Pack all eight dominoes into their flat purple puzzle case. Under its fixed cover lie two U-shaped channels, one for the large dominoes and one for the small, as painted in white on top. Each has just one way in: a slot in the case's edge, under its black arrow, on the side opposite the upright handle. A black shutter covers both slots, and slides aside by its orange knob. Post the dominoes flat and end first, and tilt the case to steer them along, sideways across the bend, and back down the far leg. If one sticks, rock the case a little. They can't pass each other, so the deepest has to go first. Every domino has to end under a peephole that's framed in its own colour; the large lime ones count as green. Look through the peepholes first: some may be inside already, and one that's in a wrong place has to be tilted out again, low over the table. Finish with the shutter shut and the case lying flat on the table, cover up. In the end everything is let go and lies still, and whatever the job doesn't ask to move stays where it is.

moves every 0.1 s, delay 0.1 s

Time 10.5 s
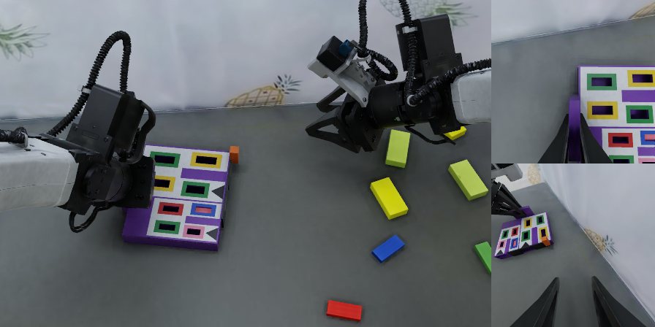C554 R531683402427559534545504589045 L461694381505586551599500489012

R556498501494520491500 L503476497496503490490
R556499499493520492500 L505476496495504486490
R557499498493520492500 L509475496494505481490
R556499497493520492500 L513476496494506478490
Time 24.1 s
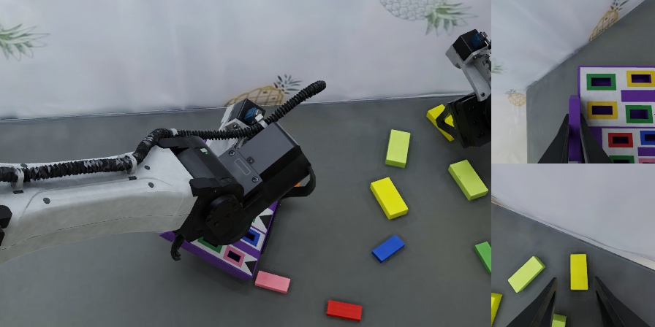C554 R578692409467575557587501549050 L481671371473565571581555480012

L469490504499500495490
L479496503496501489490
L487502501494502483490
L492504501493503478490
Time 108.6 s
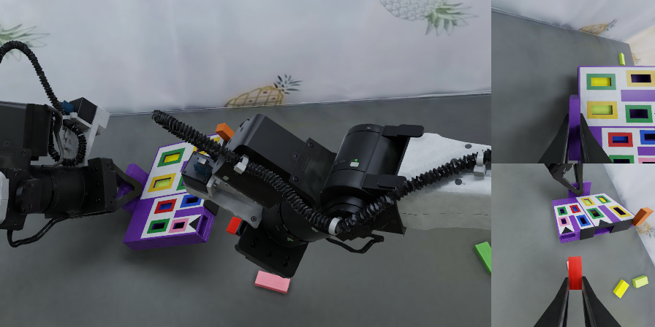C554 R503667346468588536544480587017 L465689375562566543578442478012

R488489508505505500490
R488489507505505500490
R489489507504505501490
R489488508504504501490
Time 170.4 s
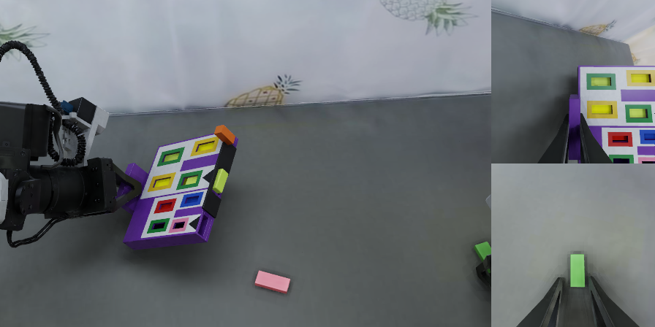C554 R583700352480582554595501533035 L465689375562566543578441478012

R501506501502500499465
R500506498501500499483
R501506497500501499483
R501506496500501499483
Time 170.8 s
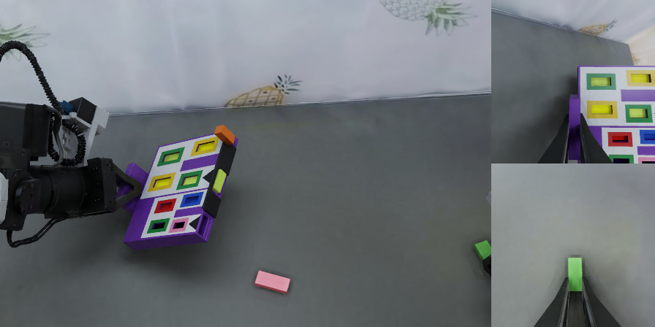C554 R583700353480581556594500533017 L465689375562566543578441478012

R501506496
R501506496
R500507496
R500507496
R501500496
R501493496
R500478495
R498462495499500499490
R488446498500497498490
R475443494498495497490
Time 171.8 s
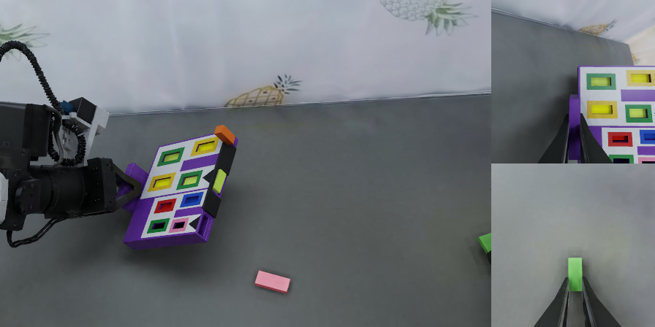C554 R581686355479578558593498538018 L465689375562566543578441478012

R465461487494494496490
R467477484492496495490
R472488485492499493490
R487492491495504493490
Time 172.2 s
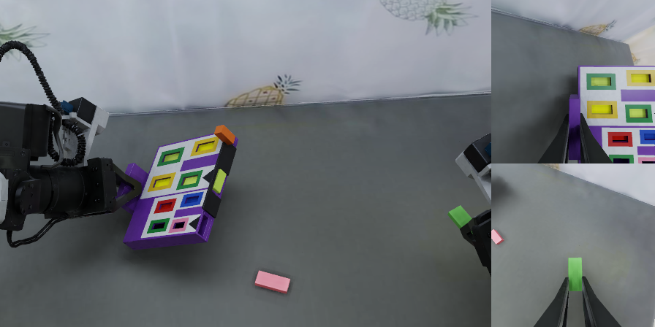C554 R566677351471581551585497553018 L465689375562566543578441478012

R486489497499504493490
R482490500500503492490
R472488501500499492490
R483488504502503493490
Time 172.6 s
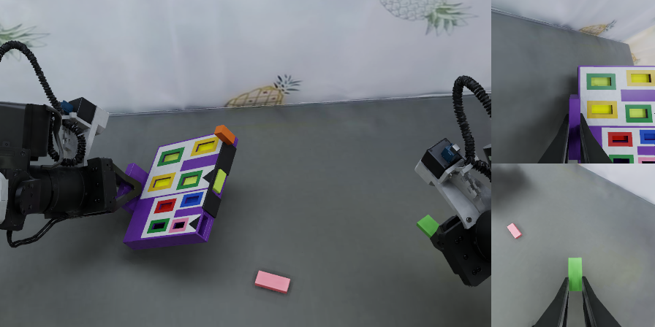C554 R554675348471585544578494562018 L465689375562566543578441478012

R484486507504504494490
R479486506504502493490
R469482506505498493490
R479484507505500495490
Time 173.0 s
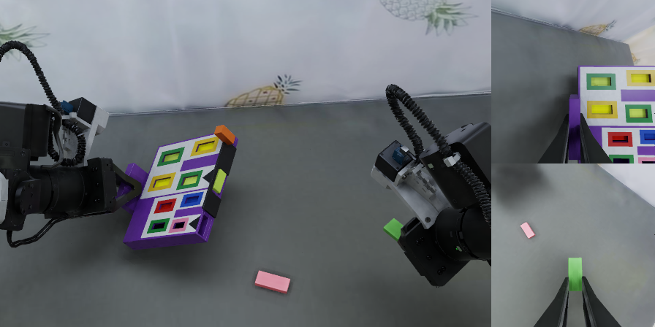C554 R545673347473587541573491568018 L465689375562566543578441478012

R480486507505501495490
R476484507506499495490
R466482506505496494490
R476485507505498495490
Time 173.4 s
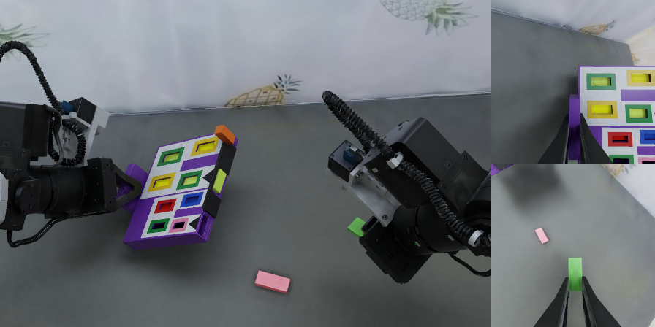C554 R534671347474588539566487574018 L465689375562566543578441478012

R478486506505498495490
R476486505505497494490
R467485504504494493490
R476487505504497494490
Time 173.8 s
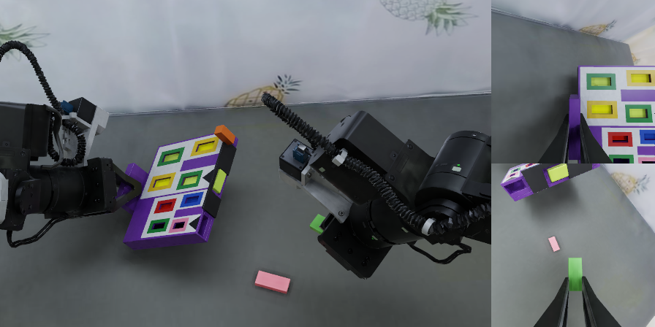C554 R521668346474589536558484580018 L465689375562566543578441478012

R478488505504497494490
R477488503504495493490
R472488503504494492490
R472491504505495493490
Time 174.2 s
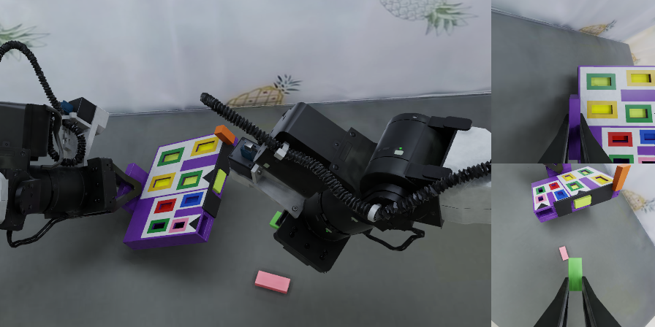C554 R510665346474590534551483584018 L465689375562566543578441478012

R478494505505496493490
R483495505505498494490
R491495505505499494490
R493496505505500495490
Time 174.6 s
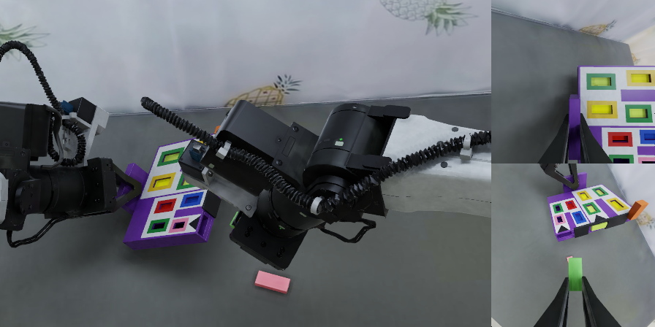C554 R502665346474591533548482586018 L465689375562566543578441478012

R495497506505501495490
R495498506505501496490
R496498506505502496490
R497497506505502497490
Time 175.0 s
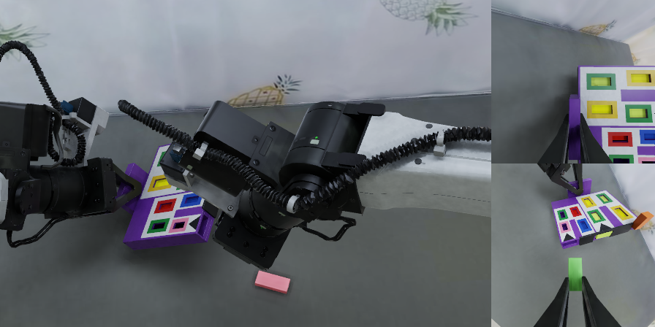C554 R499666346475591533546482587018 L465689375562566543578441478012

R499496506505502497490
R499496506505502497490
R497497506505503497490
R497497506505503497490
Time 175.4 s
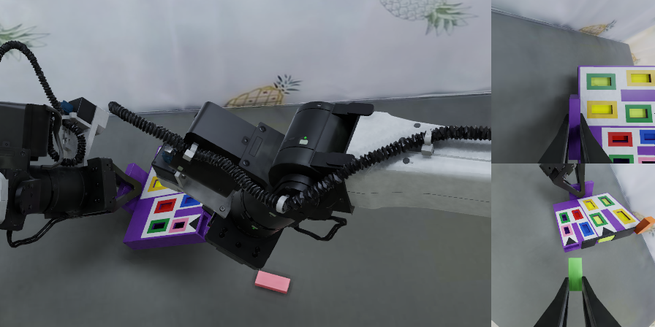C554 R497666346475591533545481587018 L465689375562566543578441478012

R500497506505503497490
R503497506505503497490
R504496506505503498490
R504496506505503498490
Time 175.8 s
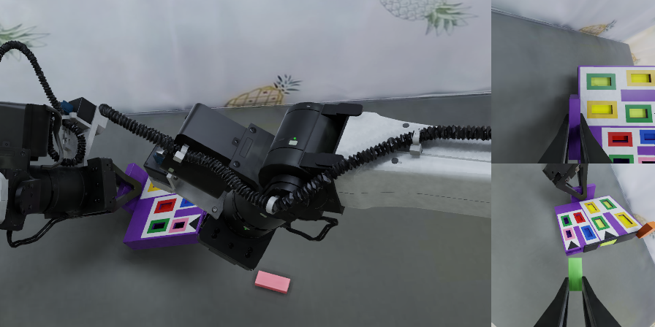C554 R496666346475591533545481587017 L465689375562566543578441478012

R504496506505503498490
R504496506505503498490
R504496506505503498490
R504496505504503498490
R503497503503503498490
R502497502
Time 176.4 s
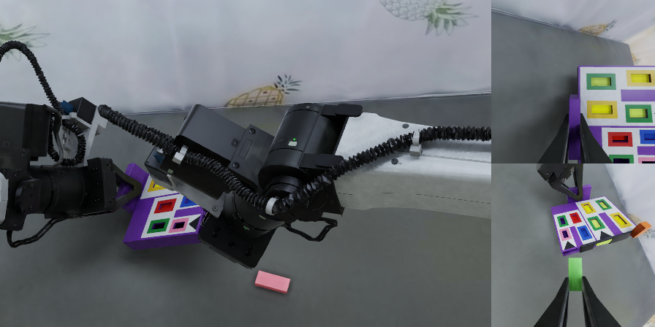C554 R497665348477590537546477586017 L465689375562566543578441478012

R502499501
hold
R502501500
R502501500
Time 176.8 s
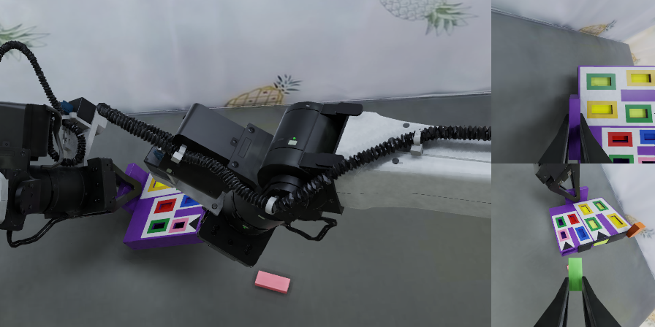C554 R497665348478590537547476585017 L465689375562566543578441478012

R502501500
hold
hold
hold
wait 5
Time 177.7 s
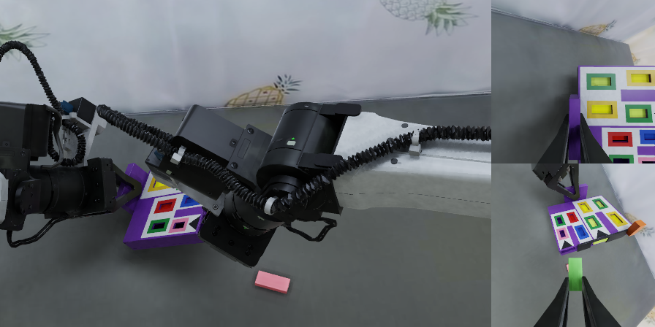C554 R497665348479590537547476585017 L465689375562566543578441478012

hold
hold
R495502501
R491504503
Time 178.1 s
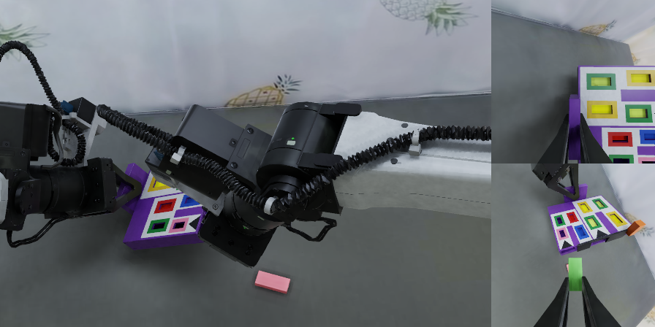C554 R496665348479590537547476585017 L465689375562566543578441478012

R492509503499500498490
R495513502499500497490
R498514501498500497490
R499514501498500497490
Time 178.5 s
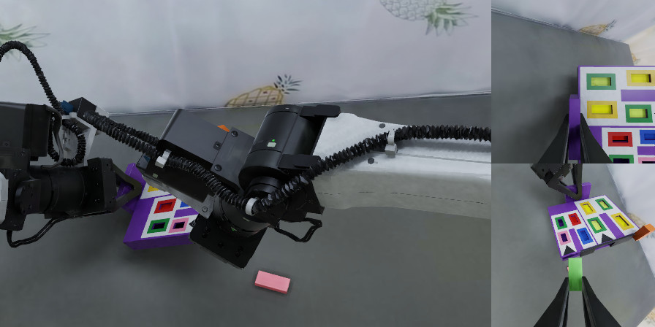C554 R495669348482591536546475585017 L465689375562566543578441478012

R499514500498500497490
R499515498498500497490
R497511493498501498490
R496511488497502498490
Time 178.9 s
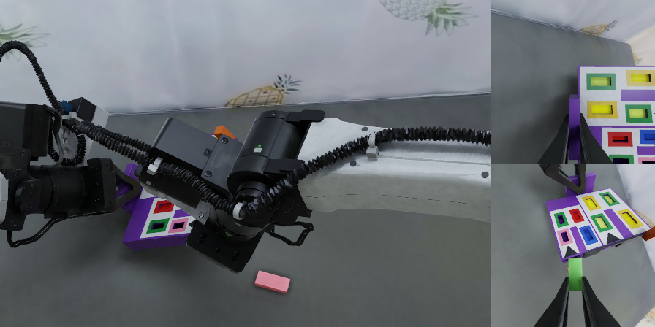C554 R495671348484592536546475585017 L464689375561566544579443477012

R496509487495502493490 L502499499
R497508490492503489490
R497507491488504484490
R497507490485503482490
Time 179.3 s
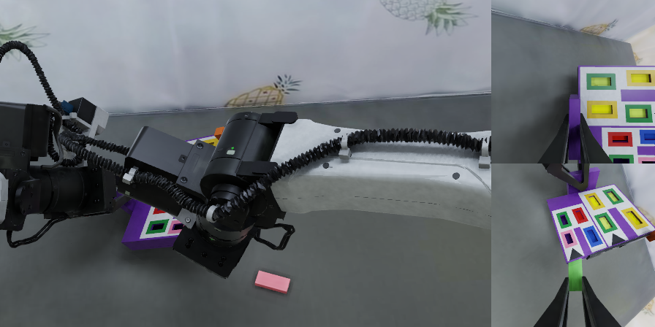C554 R492672347497594533547472584018 L464689375561566544579443477012

R497506492483496486490
R499505495482489492490
R500504497481485498490 L502499500
R498504497481484500490
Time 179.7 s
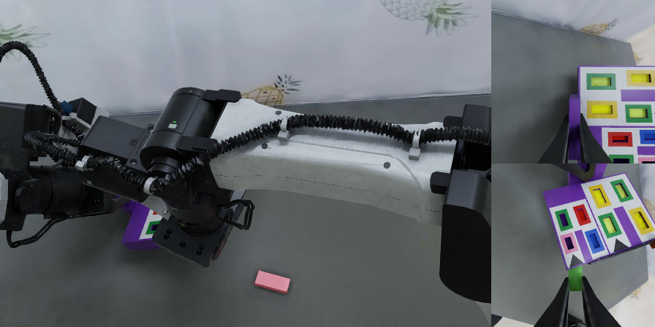C554 R491671349505597523540477589018 L464689375561566543579442478012

R497505497484485501490
R497505498486487501490
R498504499488488502490
R499504500489489502490
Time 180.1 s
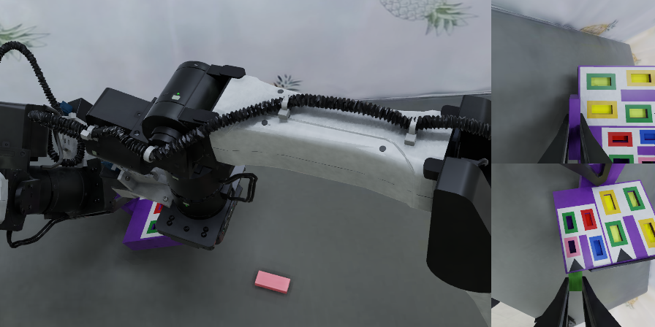C554 R490671350503599516532484593018 L464689375562566543578441479012

R500504500490491501490
R501503500491492501490
R501503499492494501490
R501503498493496501490
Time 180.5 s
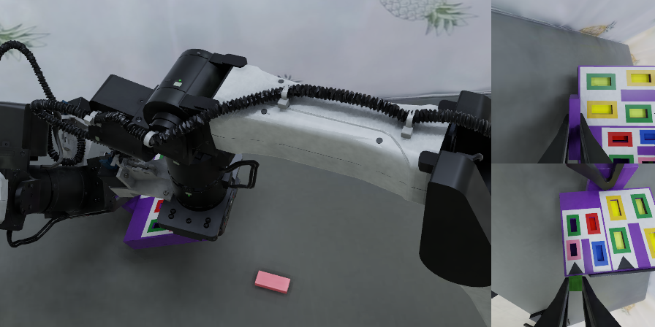C554 R490671351502599512526488596018 L465688375562565544578441478012

R501503498494497501490
R501503497494497501490
R501503498495498501490
R501504498495498501490
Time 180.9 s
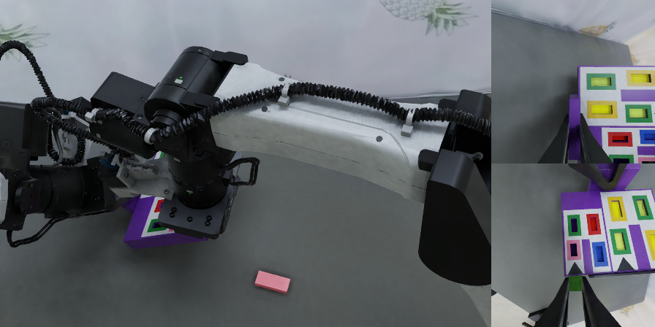C554 R490671351501599512525488596018 L465688375562565544578441478012

R501503497495498501490
R501503498495498501490
R501503498495498501490
R501503497495498501490
R501503497495498501490
R501503498495498501490
R501503498495498501490
R501503498495498501490
R501503498495498501490
R501503498495498501490
R501503498495498501490
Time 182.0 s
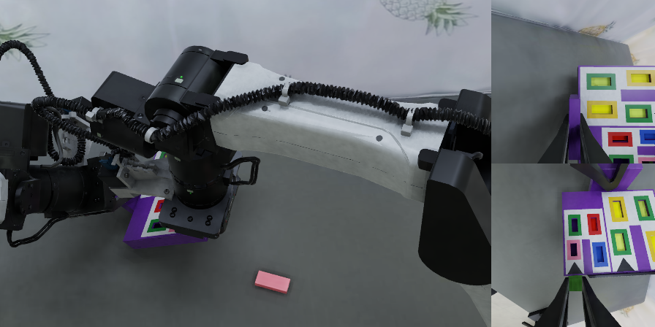C554 R490672351501600510525490596018 L465688375562565544578442477012

R501503498496499500490
R501503498
R501502498
R501502498
